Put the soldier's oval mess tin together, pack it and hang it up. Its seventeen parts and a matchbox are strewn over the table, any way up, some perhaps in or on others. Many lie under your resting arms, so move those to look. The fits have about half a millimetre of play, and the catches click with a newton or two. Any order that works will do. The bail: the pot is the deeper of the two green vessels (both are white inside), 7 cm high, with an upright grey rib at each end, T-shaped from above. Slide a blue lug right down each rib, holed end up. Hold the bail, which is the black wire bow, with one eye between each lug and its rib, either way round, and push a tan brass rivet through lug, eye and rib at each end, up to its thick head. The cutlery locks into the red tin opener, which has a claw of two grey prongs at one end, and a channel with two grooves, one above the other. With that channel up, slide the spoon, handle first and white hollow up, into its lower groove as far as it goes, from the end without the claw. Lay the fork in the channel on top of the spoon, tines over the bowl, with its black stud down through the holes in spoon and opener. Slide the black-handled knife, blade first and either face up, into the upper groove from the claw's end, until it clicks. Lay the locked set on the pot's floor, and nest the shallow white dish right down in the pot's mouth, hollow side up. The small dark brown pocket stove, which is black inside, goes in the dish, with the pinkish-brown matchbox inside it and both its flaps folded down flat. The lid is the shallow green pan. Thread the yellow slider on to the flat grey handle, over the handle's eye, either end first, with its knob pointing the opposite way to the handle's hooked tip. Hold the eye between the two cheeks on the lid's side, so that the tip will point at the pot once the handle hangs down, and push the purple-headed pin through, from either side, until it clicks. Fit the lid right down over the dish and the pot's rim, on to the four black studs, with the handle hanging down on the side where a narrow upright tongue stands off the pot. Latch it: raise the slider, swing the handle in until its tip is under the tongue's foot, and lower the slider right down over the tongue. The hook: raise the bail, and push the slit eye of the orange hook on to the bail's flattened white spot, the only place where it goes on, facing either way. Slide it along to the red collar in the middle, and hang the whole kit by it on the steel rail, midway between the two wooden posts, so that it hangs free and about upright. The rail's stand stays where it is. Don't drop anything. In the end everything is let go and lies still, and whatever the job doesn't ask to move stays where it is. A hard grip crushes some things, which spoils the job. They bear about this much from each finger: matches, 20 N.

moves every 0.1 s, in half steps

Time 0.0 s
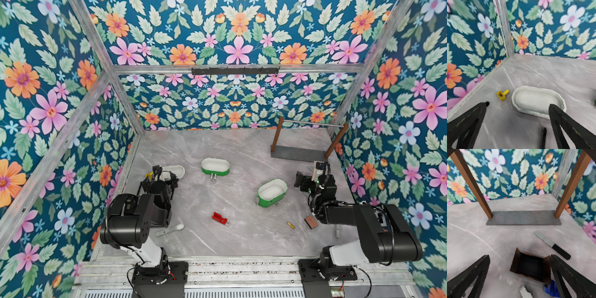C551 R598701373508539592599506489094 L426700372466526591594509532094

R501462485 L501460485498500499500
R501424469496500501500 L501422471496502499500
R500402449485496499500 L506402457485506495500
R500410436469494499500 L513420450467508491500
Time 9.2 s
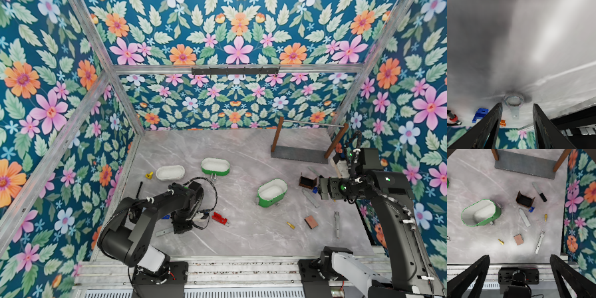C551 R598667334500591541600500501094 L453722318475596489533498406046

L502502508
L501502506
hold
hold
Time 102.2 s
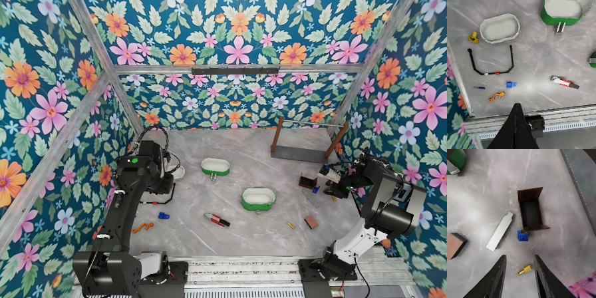C551 R616709357461589525552499586043 L444675341504597525599500484000

R509492504502502510500
R509492504502502510500
R502490501502502508500
R496488501502500508500
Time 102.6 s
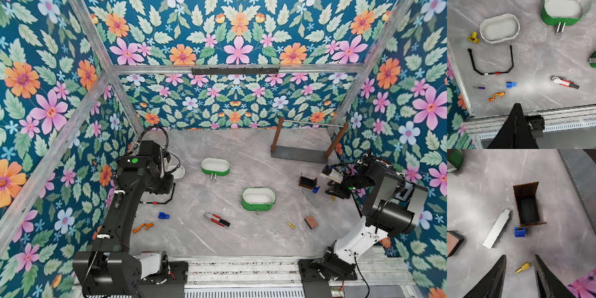C551 R618710357460588526553499585043 L444675341504597525599500484000

R492488502502500508500
R492488502500500508500
R494488501499500506500
R494488501499500506500
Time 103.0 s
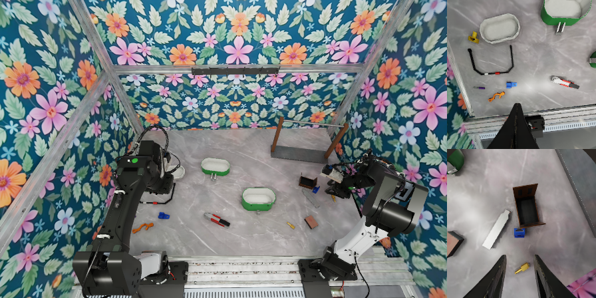C551 R618709358459587527552498585043 L444675341504597525599500484000

R494490499
R493494496
R497498495
hold
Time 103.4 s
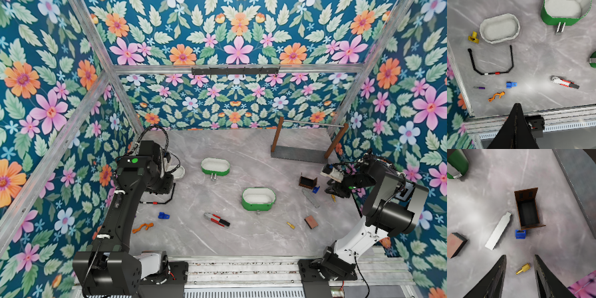C551 R617708357457587526552500585043 L444675341504597525599500484000

hold
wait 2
R491520506
R482540510
R475552514
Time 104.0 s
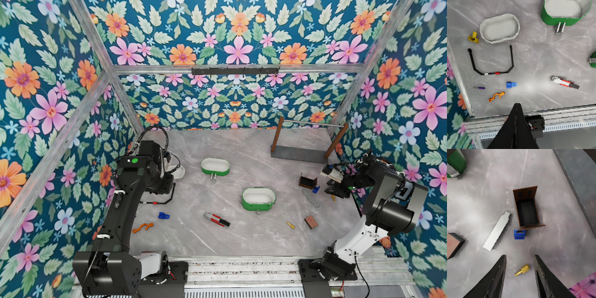C551 R617710358457586526552500585043 L444675341504597525599500484000

R472556513
R480540513
R485534516
R487530513
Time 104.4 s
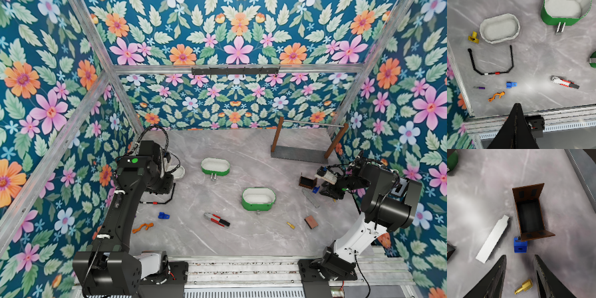C551 R614716360457586526552500585043 L444675341504597525599500484000

R484532510502502500500
R483530506
R489522505
R489520505
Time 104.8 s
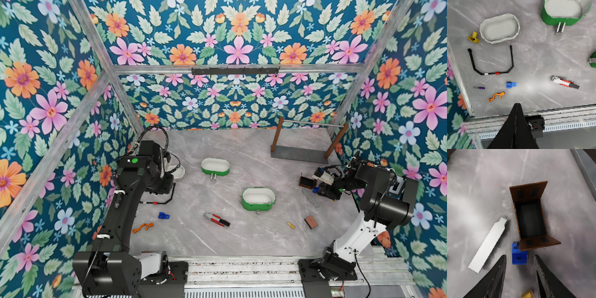C551 R613719361457586527552499585043 L444675341504597525599500484000

R487520505
R482524504
R482526502
R485520499
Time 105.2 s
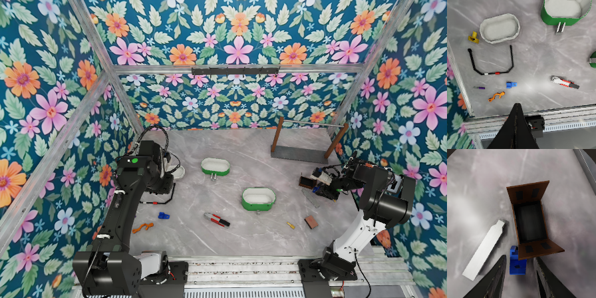C551 R612721362457586527552499585043 L444675341504597525599500484000

R489514498
R491510498
R491510498
R491510496
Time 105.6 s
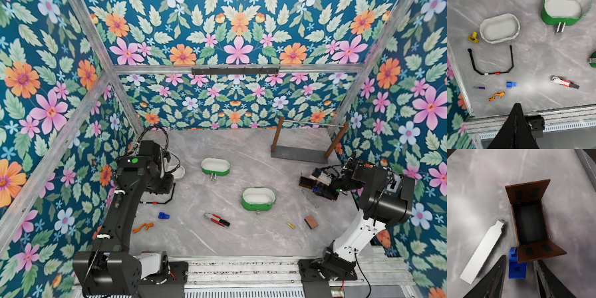C551 R612722362457586527552499585043 L444675341504597525599500484000

R491508496
R496504499
hold
hold
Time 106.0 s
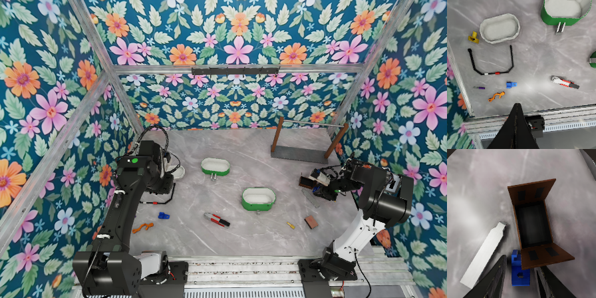C551 R610723362457586527553500585043 L444675341504597525599500484000

hold
R500500500500498500460
R500500498500498500460
R500500498500498500478
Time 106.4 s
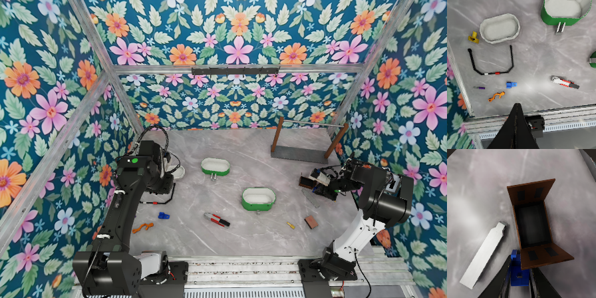C551 R610723362457586527553500585024 L444675341504597525599500484000

R500500500500500500477
R500500500500500500477
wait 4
R500472498
R498444499
R491404496500496500490
R485368499503494497490
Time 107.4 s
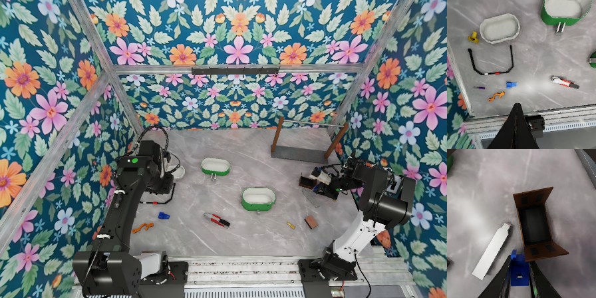C551 R610717361456586525553502585024 L444675341504597525599500484000

R470354493505490497490
R449360477502486500490
R429400461496480501490
R419436453494476501490
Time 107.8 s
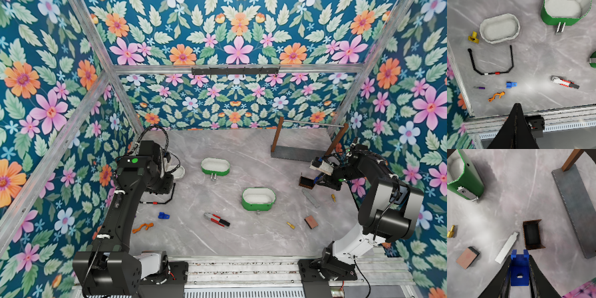C551 R602698360455586524545498589024 L444675341504597525599500484000

R420460455494476501490
R420474457498476500490
R420486457500478500490
R420492457500478498490
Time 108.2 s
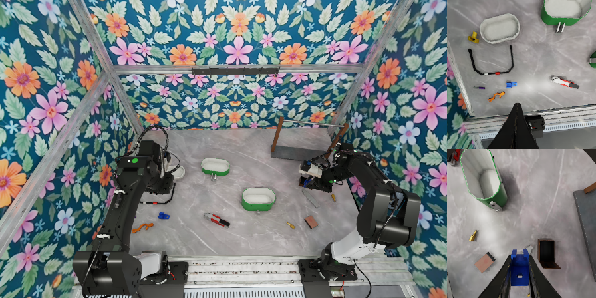C551 R590696355452586516533501594024 L444675341504597525599500484000

R422494463501478498490
R423494469503480497490
R428496472503482497490
R431504475505482497490
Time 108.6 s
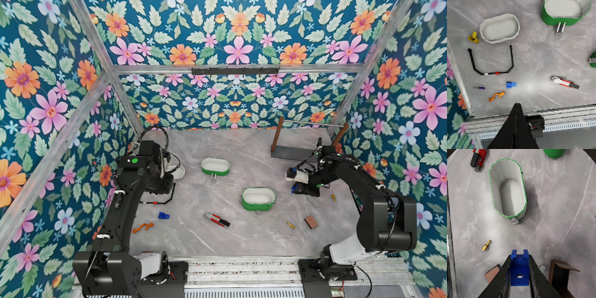C551 R573697348449586506516503599024 L444675341504597525599500484000

R438512480505484497490
R447516484507488496490
R462510495507492496490
R474512504510498498490
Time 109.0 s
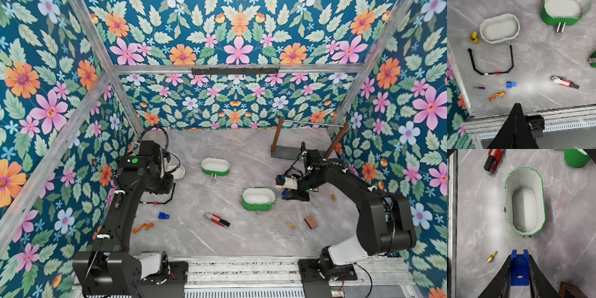C551 R564700343449586500507504600024 L444675341504597525599500484000

R484512510510500498490
R487518507510502498490
R490514509507502496490
R492512508507502496490
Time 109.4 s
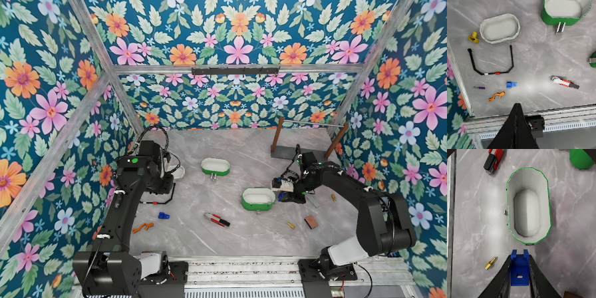C551 R561703342449586500505504600024 L444675341504597525599500484000

R493510512507502496490
R494514512507502496490
R494516510505502497490
R496514509505504497490
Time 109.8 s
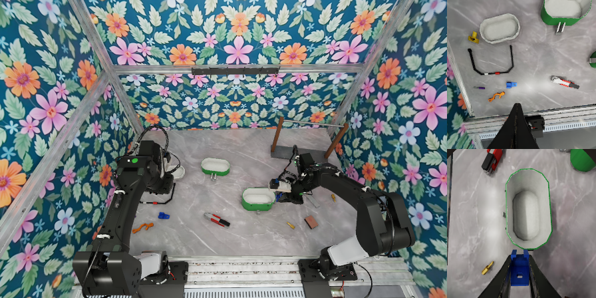C551 R559705343449586501505502600024 L444675341504597525599500484000

R500510510503504497490
R502510508503504495490
R503508505503504495490
R505510505
